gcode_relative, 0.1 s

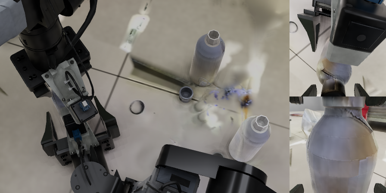R 289 135 53, 94 34 -4, 35 -94 2, 89. L 295 141 153, -2 0 -100, -57 82 2, 48. Camera -4 -2 751, 42 1 -91, 1 -100 0

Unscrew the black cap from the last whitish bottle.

T1 G91 G1 X0.0 Y0.0 Z0.0 A0.0 B0.0 C0.0 S89.2
T2 G91 G1 X0.5 Y0.2 Z0.1 A-0.3 B0.3 C0.5 S48.0
